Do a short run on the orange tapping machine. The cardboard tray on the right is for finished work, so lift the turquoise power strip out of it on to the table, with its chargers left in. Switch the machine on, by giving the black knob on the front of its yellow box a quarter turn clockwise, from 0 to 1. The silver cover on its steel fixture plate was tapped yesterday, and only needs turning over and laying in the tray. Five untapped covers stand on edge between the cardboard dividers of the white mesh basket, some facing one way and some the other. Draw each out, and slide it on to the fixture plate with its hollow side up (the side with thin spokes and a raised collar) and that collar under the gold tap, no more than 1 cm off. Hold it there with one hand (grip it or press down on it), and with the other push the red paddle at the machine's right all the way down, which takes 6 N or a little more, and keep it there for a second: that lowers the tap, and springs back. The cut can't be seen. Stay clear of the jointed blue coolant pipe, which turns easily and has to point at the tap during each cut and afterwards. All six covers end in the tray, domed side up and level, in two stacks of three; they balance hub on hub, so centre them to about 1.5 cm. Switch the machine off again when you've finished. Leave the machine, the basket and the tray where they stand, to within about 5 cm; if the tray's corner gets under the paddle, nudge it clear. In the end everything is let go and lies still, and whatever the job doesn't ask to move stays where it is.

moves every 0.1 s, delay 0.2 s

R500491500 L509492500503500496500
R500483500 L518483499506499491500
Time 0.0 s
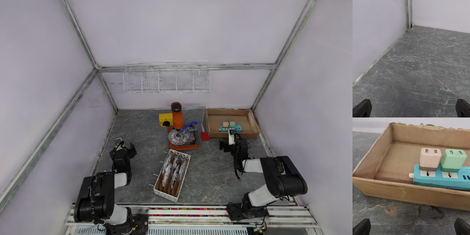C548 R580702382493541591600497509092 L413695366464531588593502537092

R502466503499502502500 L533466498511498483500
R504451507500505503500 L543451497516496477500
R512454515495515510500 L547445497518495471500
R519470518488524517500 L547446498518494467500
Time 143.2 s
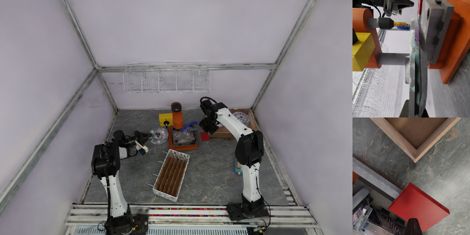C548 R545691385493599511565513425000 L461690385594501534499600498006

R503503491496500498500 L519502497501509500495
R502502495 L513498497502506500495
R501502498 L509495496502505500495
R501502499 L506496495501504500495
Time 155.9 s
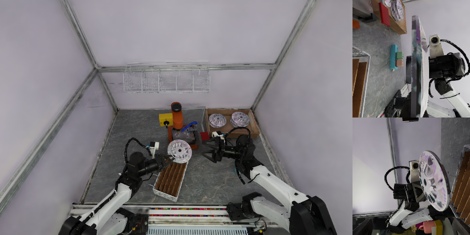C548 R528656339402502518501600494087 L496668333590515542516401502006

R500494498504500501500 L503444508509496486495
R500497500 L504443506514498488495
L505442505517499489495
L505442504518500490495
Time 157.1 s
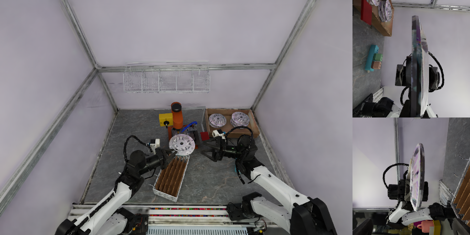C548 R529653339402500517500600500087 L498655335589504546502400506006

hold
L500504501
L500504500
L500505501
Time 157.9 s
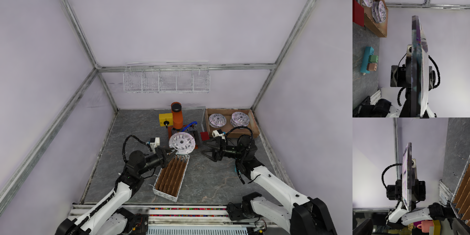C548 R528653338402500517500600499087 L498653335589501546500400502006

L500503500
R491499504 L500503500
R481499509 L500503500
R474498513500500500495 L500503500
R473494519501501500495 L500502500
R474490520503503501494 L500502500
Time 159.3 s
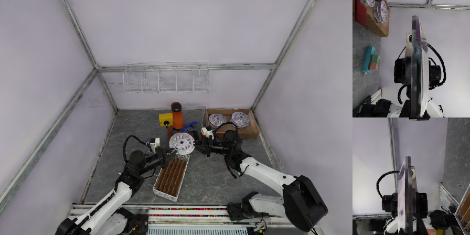C548 R515654344401502516502600497008 L498654335589502546501400503006

R499495503502500501495
R499496502502501501495
R500498502
R500498502 L500502498
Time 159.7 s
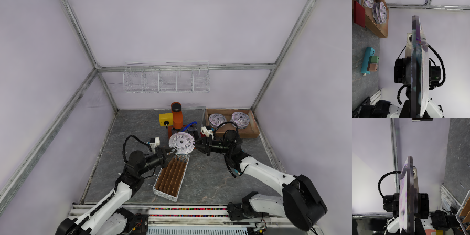C548 R515653345401501516501600498006 L498653335588501547500400502006

R500499502 L500502498499501501537
L501502498499501501537
L501502498499501501525
R500496498 L500502499
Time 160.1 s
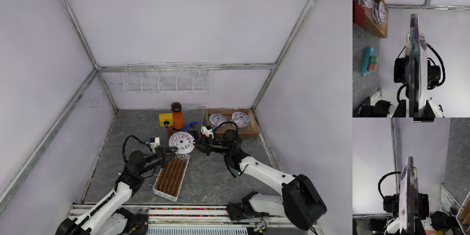C548 R515654345401501517501600498006 L498653335588501547500400502029

R500496497 L500502499
R500496497
R512496498 L491501496
R523496499 L482501491
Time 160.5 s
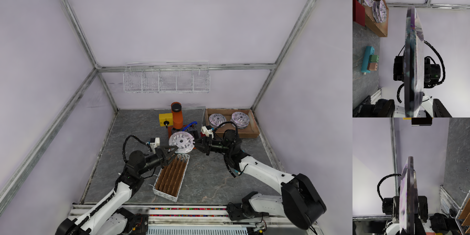C548 R515654346402501518501600498006 L498654335589502546500400503041

R542498502 L473502494508493505500
R556501503 L468508500515486510500
R560512512497500497495 L478515512520479517500
R557519518495500495495 L485518524523474521500
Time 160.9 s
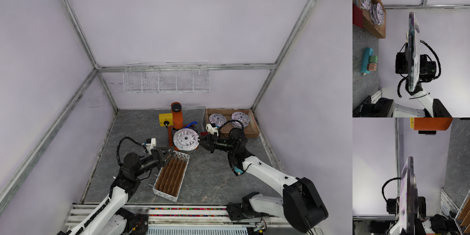C548 R523651349402499521499600502006 L493651332588499548501400496041

R552524526494501494495 L489519533524470525500
R550525534493503494495 L489518536525467528500
R547526535492504494495 L486515538525465530500
R545527533492504495495 L483510539526464532500
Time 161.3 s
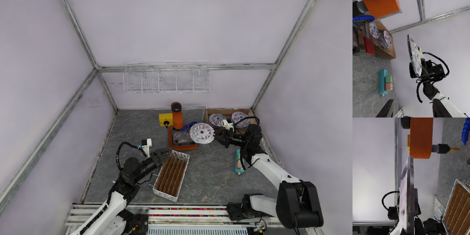C548 R544653359405503530504600503006 L491654336577502564522406476041

R544528532491504495495 L481505539526463534495
R545529533490505496495 L480500539525463536495
R544531537489506497495 L480494539524462538500
R542532540489508497495 L480487540523461540500
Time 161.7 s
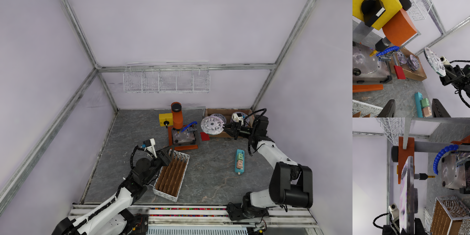C548 R563659377410512542514599501006 L490662345553509584564430468037

R537533545488510497495 L479486540520460543500
R533533550488513496495 L478488539517459546500
R528532556487515496495 L477490532512463541500
R525532561487517496495 L478492525508467534500
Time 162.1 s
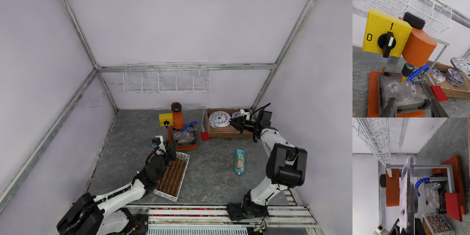C548 R575666392416519550520598495006 L489663355525508596591465479037

R521534561488518496495 L481491513505477521500
R517536558488517496495 L485492507503485511500
R506541542490512499495 L489494502502491505500
R499545529492508501495 L493497502502494502500
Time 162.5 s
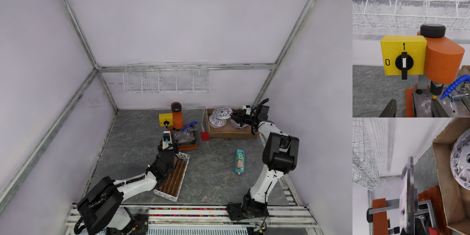C548 R584675412428529563525595485006 L486662363498504600600499502037

R494547515493505502495 L496497502501496500500
R492547510495502503495 L497498502501497499500
R493534503496501503495 L499500502
R494523498496500503495 L500502501
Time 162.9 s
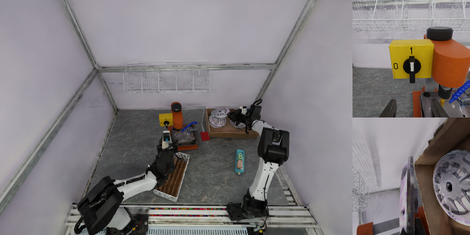C548 R585687423435535567527594478006 L484660363493502600600502507037

R496513495496500503495 L500502501
R497508494496499503495
R496509493496499504495
R496510493495498504495
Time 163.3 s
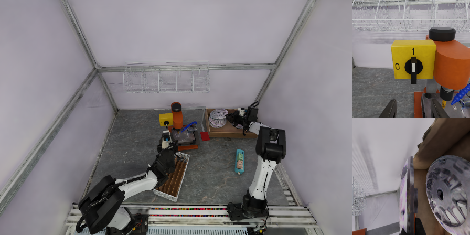C548 R584692425436534568527594478006 L484660363491502600600502509037

R496510493495498503495
R496507494496498503495
R496507494496498503495
R497507495497498502495
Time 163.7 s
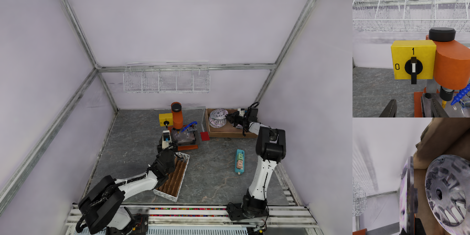C548 R584692425436535568526594477006 L484660363491502600600502509037

R498505496498499502495
R499503498
hold
hold
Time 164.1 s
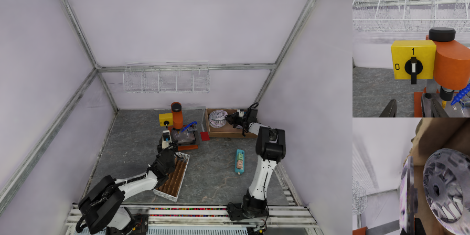C548 R583695423434535566524594474006 L484660363491502600600502509037

R500498501
R501498501
R501498501
R500498501
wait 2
R501498501
hold
R500503502 L499500512
R500507503 L498500524
R500512503 L499501534500501501495
R500515503 L499505537499502502495
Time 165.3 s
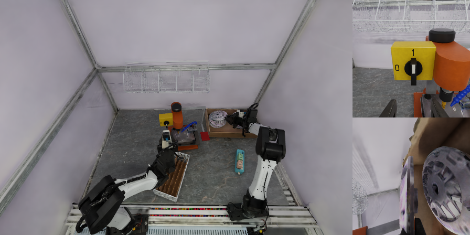C548 R583694423434534566523594475006 L484659365491501600600501509037

R500516503 L501507537498504502500
R500515503 L503505536499504501500
R500510503 L504505525499504501500
R500506502 L505507513498504501500
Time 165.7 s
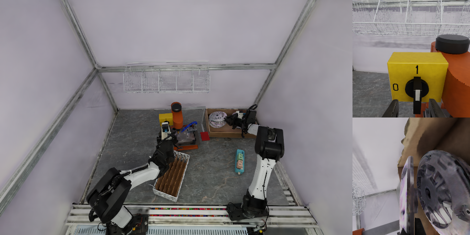C548 R583699424434535566523594474006 L482658376489501599599501511032

R499502501 L505508504498504502500
L504507502498503501500
L502506502
L501506502
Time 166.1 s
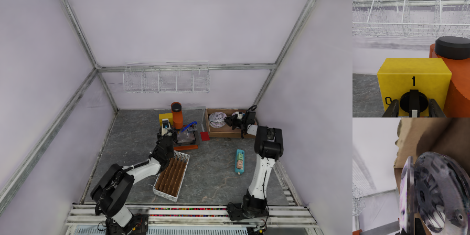C548 R583700425434534566523594475006 L483659380491501600600501509032

L501505502
L500504502
L500504501
L500502500
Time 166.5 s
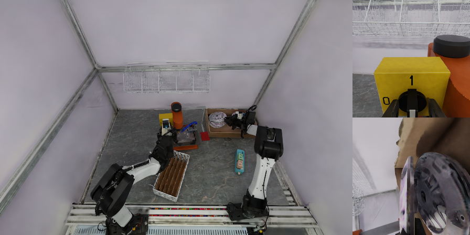C548 R583700425434534567523594475006 L483659381493502600600501507032

hold
hold
hold
R502499500496500496521 L500500500500500500467
R503498499493500493521 L500500500500500500467
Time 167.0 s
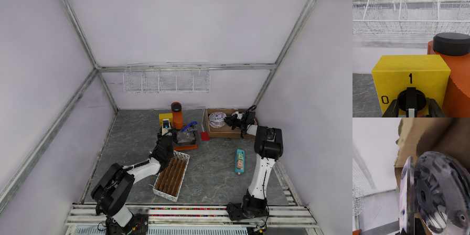C548 R583700425434534566523594475006 L483660381493502600600501507032

R503496499491500490540 L500500500500500500488
R505494498489501488529 L501500500500500501491
R511496492488501487516 L501501500501500492491
R517498486488501487500 L501500500502500482491
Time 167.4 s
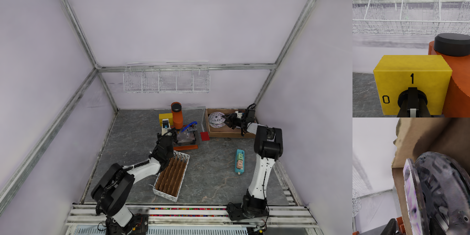C548 R583700425434540564528592471044 L483660381493502600600500507009

R522496482488501488500 L501500500503500464491
R523492480488501488500 L501500500505500449491
R524474482490501489500 L501500500505500439491
R521459484493501491500 L501500500506501433491
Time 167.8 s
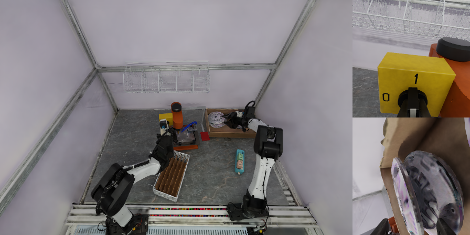C548 R585702423438552559536585462053 L483660381492502600598482508009

R516441484494500492500 L502500500506501430491
R514430484494500493500 L502500500507501429491
R511437483494500494500 L502500500507501429491
R509451480493501495500 L503499500507501428491
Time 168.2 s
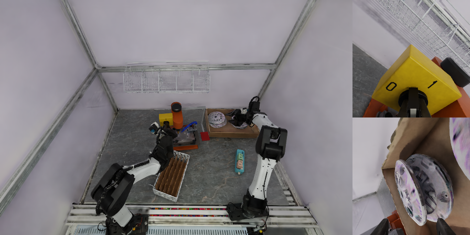C548 R590692422442559556542581458053 L482660381492502600571430508009

R506474477492501497500 L503499500506501437491
R505488480492501497500 L503499500505501447491
R505492483494501498500 L503498500504501464491
R506489487497501497500 L503498500503501478491
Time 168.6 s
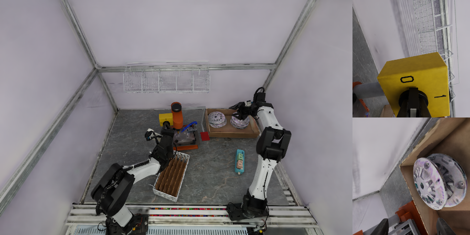C548 R592680422444562555544579457053 L482661381492503600516401504010

R506488489498501497500 L503498500502501491531
R506487490499501497500 L503498500501501497531
R505486491 L505498481501501500523
R503487493 L505497462501501502500
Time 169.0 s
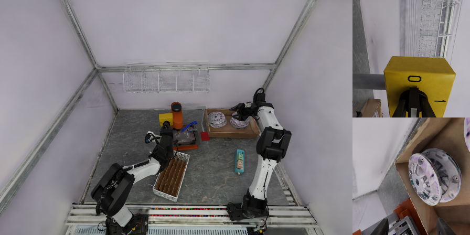C548 R592681420444564553545577454053 L482661381492503600497400503028

R500492496 L504497444501500504500
R499499498 L502489436503499503500
R499505500 L496485456504497501500
R499505501 L491489477503495500500
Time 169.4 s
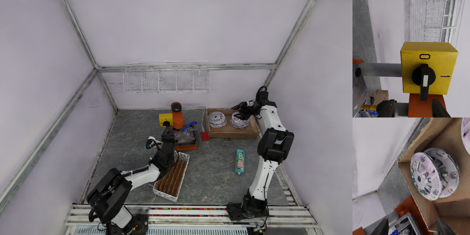C548 R593676418446565554546576455053 L486664370496505600501400505040

R499505501 L490494492502495500500
R499505501 L491498496501496501500
R499504501 L493498496501497501500
R499504501 L494498496
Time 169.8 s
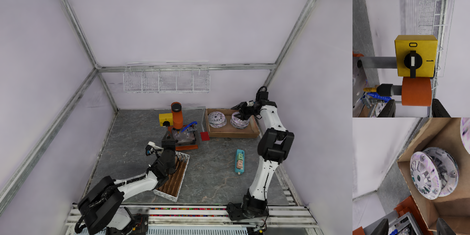C548 R593676418446565554546576454053 L486660363496502600501400503040

R500504501 L495498496
R500504501 L496496497
R500504501 L497496498
R500504501 L499497499
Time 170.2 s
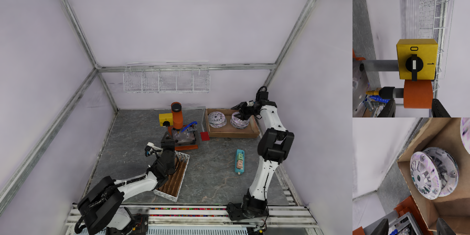C548 R593676418446565554546576454053 L485661362493502600502400502040

R500504501
R500504501
R500504501
R503514502509490487487
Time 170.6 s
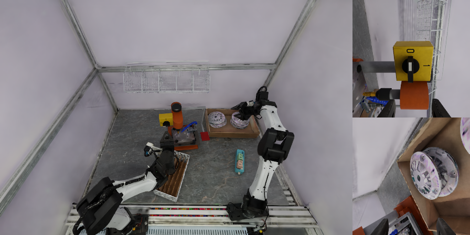C548 R593676418446565554546576454053 L484660362493501600501400501040

R505525502518480473487
R508534502525470461479
R510534501528465454486
R510526504531460450479
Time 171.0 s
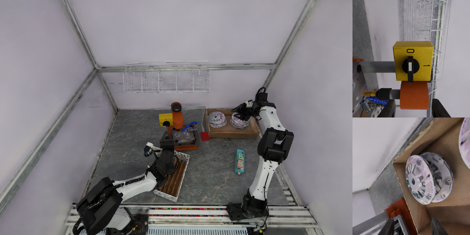C548 R594681418449567554559573465038 L484660362493501600501400501040

R510523505531457449486
R511520505530455448479
R512520506528454448486
R509511504520466461500
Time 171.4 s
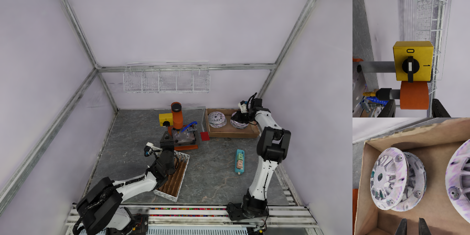C548 R596694418460575553590543508008 L484660362493501600501400501040

R506501504513479475500
R503502505508490487500
R500508505504495493500
R498515506502498496500
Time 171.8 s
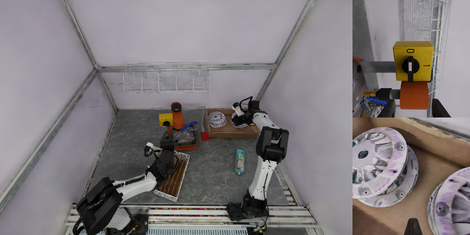C548 R599699419469578555590506542000 L484660362493501600501400501040

R497521506
R496527505
R496530504
R496527505
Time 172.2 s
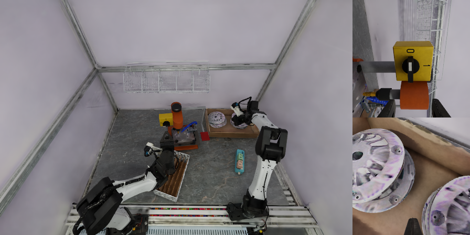C548 R599701421471577557589500545000 L484660362493501600501400501040

R496523506
R496519506
R496516506
R497511504
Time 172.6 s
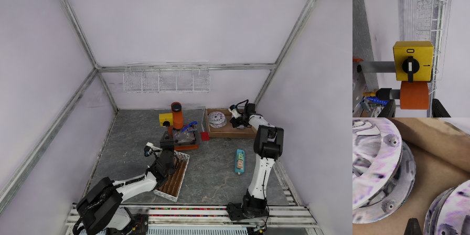C548 R598709423471577556589500546000 L484660362493501600501400501040

R498506503
R499502502
R499501502
R499501501
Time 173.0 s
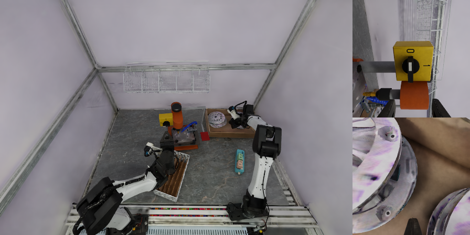C548 R598712424471577556589500546000 L484660362493501600501400501040

R499502501
R499501501
R499501501
hold
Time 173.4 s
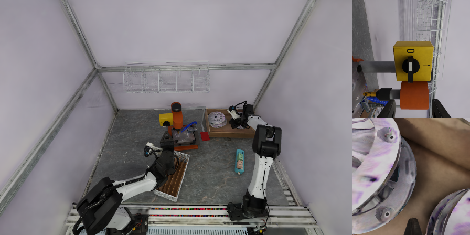C548 R598712424471577556589500546000 L484660362493501600502400501040

hold
hold
hold
hold
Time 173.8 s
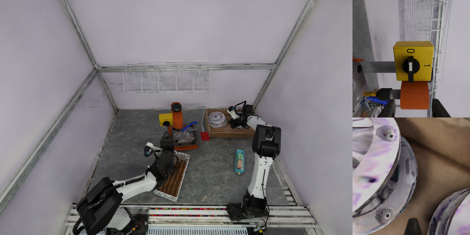C548 R597712424471578556589501545000 L484660362493501600502400501040

R497499500
R494499500
R492499500
R491500500
R493500500
R495500500
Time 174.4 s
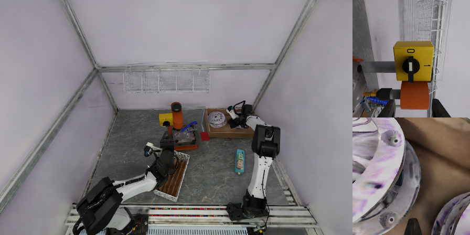C548 R596712425471578556589500545000 L484660362493501600502400501040

R494500500
R492500500
R490500501
R490500501
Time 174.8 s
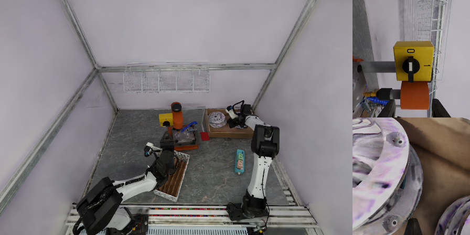C548 R595712425472578556590500544000 L484660362493501600502400501040

R491500500
R493500500
R494499500
R494499500
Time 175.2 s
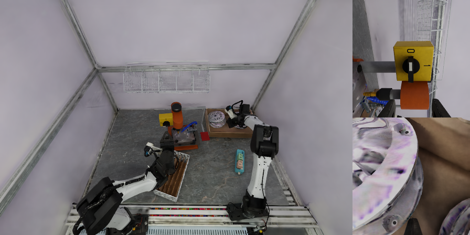C548 R594712426473578556590500544000 L484660362493501600502400501040

R494499500
R494499500
R494499500
R496499500
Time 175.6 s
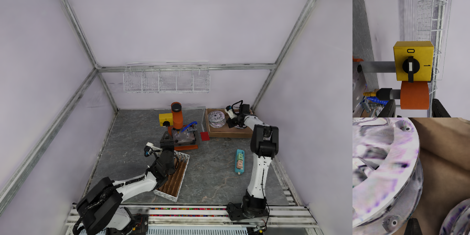C548 R593712426473578556590500544000 L484660362493501600502400501040

hold
hold
hold
R504497496
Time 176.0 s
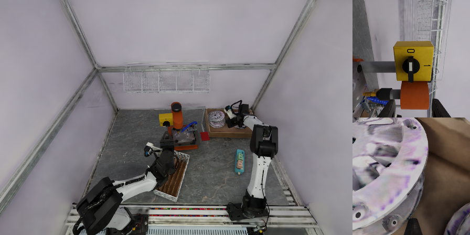C548 R592712426472578556589500545000 L484660362493501600502400501040

R508495492
R509483489501503507514
R510472485501507512507
R507456486500514524508
R503440491501520533500
R498443496499523542510
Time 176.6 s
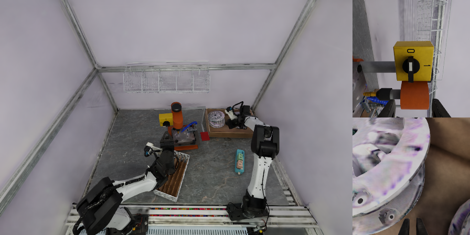C548 R592711422466576555591511541007 L484660362493501600502400501040

R494455498495524548507
R491469499490522551509
R491477500487519552506
R492479502486516549507
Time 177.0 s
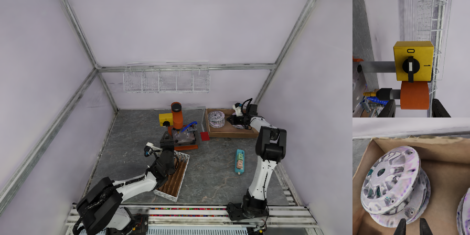C548 R591700422452562562587544522018 L484660362493501600502400501040

R493484503486513547505
R495495502485510542500
R496507501485508538500
R498514501486507531500
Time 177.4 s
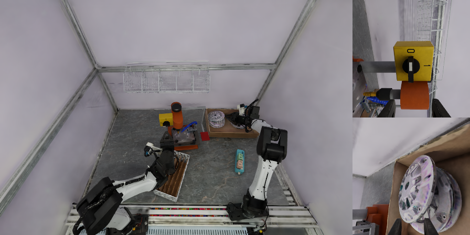C548 R587694423437543564558581503026 L484660362493501600502400501040

R500515502489506526500
R504508503494505516500
R506502502498504509500
R508498501500503504500
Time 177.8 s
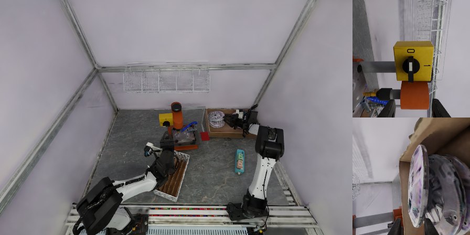C548 R584700424428529563527595487026 L484660362493501600502400501040

R508499500
R508501499
R508502499
R507503499
